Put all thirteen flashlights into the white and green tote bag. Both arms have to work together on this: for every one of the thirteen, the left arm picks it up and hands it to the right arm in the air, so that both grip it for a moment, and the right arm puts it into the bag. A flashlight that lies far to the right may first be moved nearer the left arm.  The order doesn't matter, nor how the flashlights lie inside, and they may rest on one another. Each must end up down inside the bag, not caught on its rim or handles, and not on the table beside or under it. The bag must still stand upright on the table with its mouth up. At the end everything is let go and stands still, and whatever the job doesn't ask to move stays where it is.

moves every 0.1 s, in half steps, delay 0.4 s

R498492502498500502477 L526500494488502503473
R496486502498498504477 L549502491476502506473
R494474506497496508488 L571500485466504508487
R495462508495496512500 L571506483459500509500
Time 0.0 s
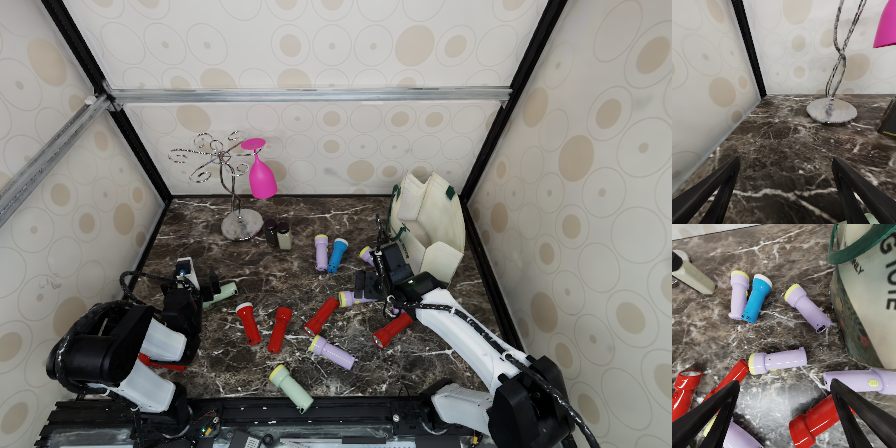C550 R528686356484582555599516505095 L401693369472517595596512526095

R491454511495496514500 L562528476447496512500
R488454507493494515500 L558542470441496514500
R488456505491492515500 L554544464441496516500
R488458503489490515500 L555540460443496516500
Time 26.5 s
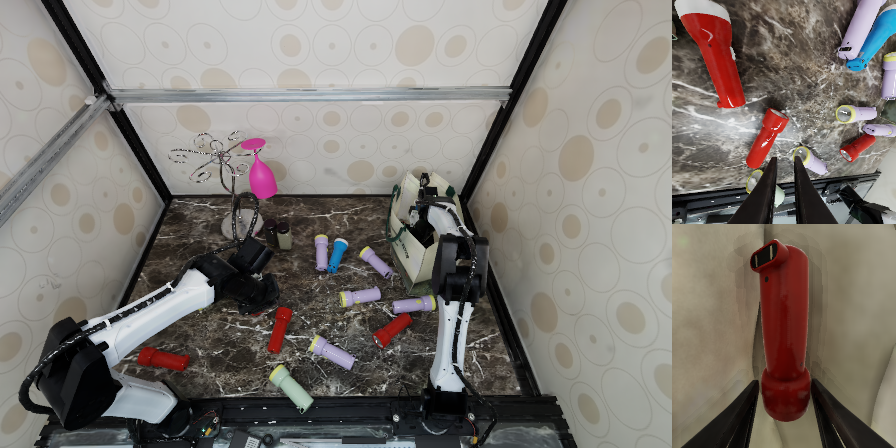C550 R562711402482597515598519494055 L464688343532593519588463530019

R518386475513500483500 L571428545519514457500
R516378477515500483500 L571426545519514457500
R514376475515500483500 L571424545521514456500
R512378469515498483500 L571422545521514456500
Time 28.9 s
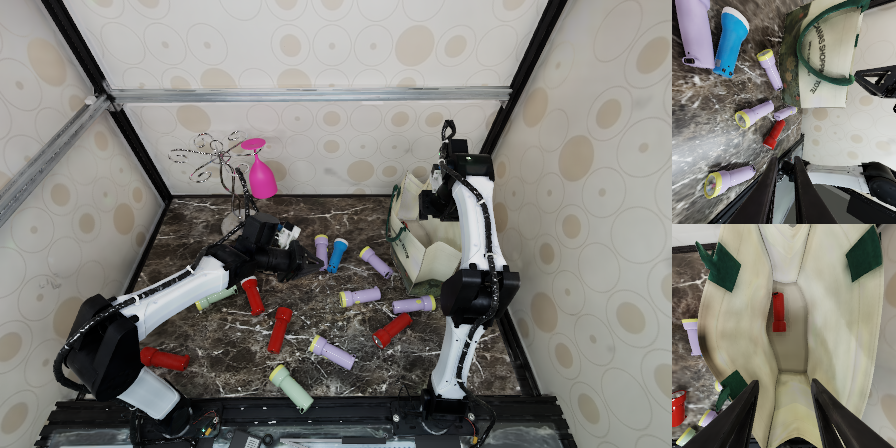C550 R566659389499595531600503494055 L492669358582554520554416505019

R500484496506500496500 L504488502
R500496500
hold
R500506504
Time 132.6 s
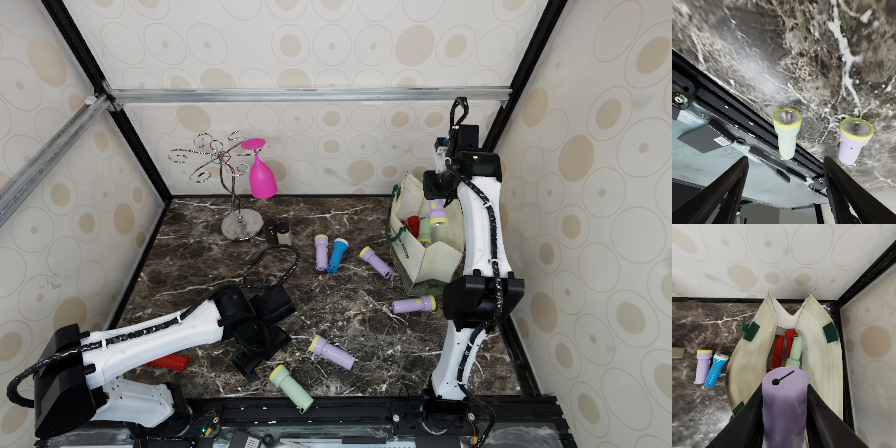C550 R567646403498581559600500503035 L465694306515598486566501575077

R479560483487492513490 L528578498502494496500
R479562485487492515490 L528564500502494496500
R481564485485492515490 L526552502502494496500
R487568487485492515490 L522532504502496496500
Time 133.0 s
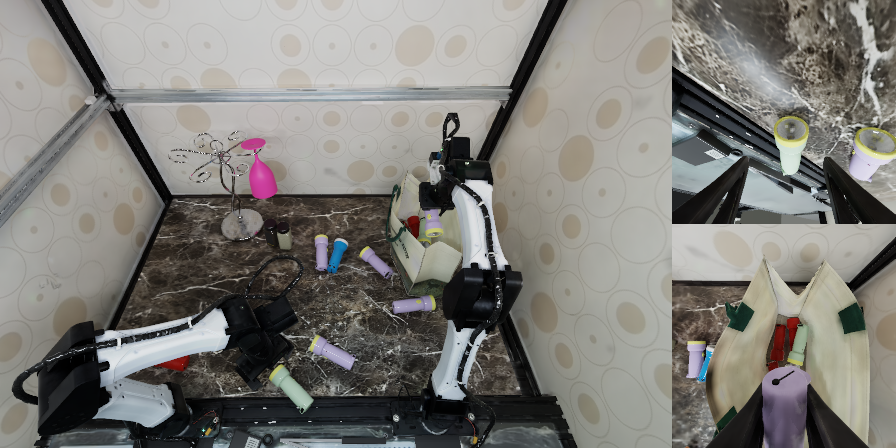C550 R567659402496587549600502503035 L465703304514598485567502575077

R489576489481492515490 L514518503
R491588487479492515490 L510510501
R489598487475492516490 L504510500
R487602479473490518490 L500510498498498502494
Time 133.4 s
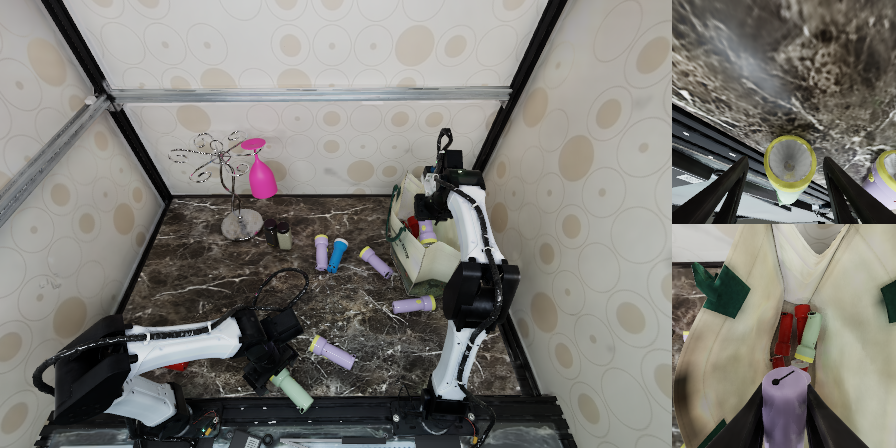C550 R564670400491590542600508505035 L467713303515598485566501575077

R486598477475490518490 L498510496498498504494
R484596471475490518490 L498508496498498504491
R484592469475492518490 L498506496500498502494
R482590469475492518490 L498502498500498502488
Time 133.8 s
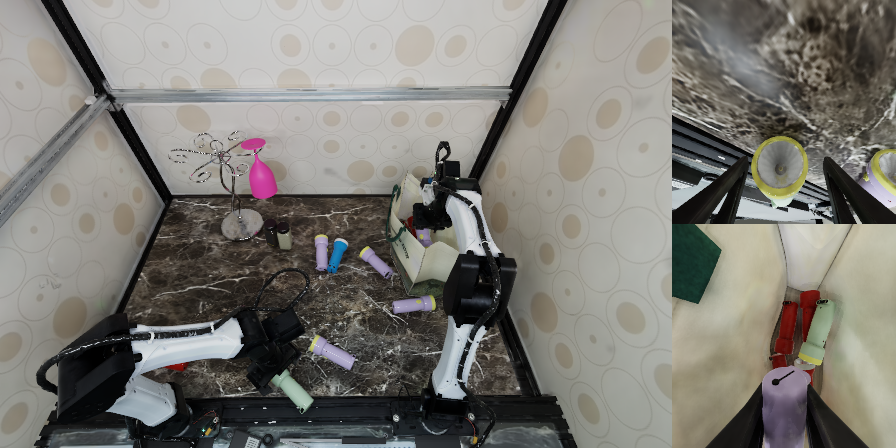C550 R564681400485593534599514506035 L469713304518598487565498576076

R482588467475492518490 L498502500500500502491
R482578465477492518490 L500498502500500500468
R482566465479492515490 L500498502500500500472
R484542471483494513490 L498468504500500500485
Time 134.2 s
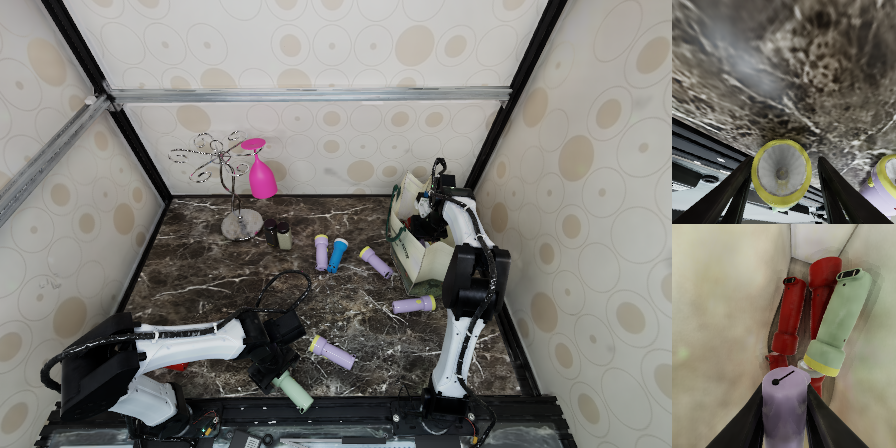C550 R564694398479595524598520508035 L469715303516598486565500576064

R486526475487496511490 L496438506500500500486
R486518475489498509490 L496430506500500498486
R488514477489498509490 L505414516501506490490
R488514475489498509490 L504410524501508488490
